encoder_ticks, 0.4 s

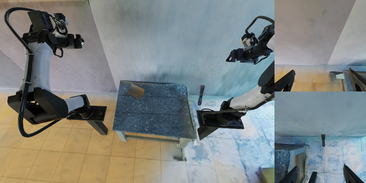R joints -25 78 62 -47 -15 -21, 311 -477 560, 52 5 -85, 0 -100 -6, 77. L joints 17 52 64 -48 14 9, 275 424 707, 84 0 -55, 1 -100 1, 92. Camera -289 24 1077, 57 9 -82, 8 -100 -5
1762,2932,2750,1514,1876,1814,77,2244,2636,2781,1504,2211,2156,92

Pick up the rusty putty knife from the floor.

1720,2989,2632,1679,1820,1770,76,2244,2636,2781,1504,2211,2156,92
